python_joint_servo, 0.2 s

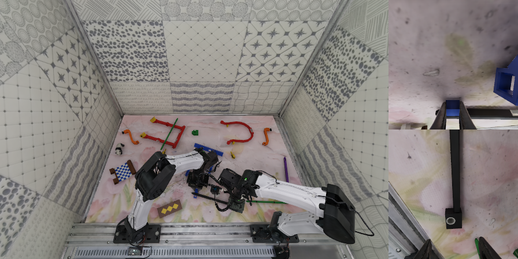R joints 58 75 49 -61 1 -15, 113 -131 70, 1 3 -100, 95 -31 1, 57. L joints -50 118 81 -64 8 -36, 194 38 17, -25 4 -97, -23 -97 2, 16. Camera -118 57 881, 64 -1 -77, 0 -100 0
right.servo_j([1.005, 1.312, 0.850, -1.063, 0.011, -0.253])
right.gripper.move(0.057)
left.servo_j([-0.875, 2.065, 1.421, -1.119, 0.148, -0.635])
left.gripper.move(0.016)

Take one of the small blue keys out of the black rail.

right.servo_j([1.017, 1.325, 0.838, -1.074, 0.015, -0.259])
right.gripper.move(0.056)
left.gripper.move(0.000)
